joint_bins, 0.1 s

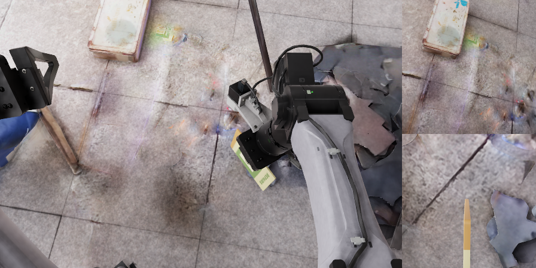R joints 9 89 73 -68 -14 -30, 281 -43 142, 4 27 -96, 65 -74 -17, 3. L joints 50 81 111 -86 40 20, 260 283 392, 76 -7 -64, 16 -94 30, 84. Camera 51 19 809, 35 5 -94, 15 -99 0

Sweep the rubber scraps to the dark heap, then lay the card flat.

128 128 128 128 128 128 0 128 128 128 128 128 128 233
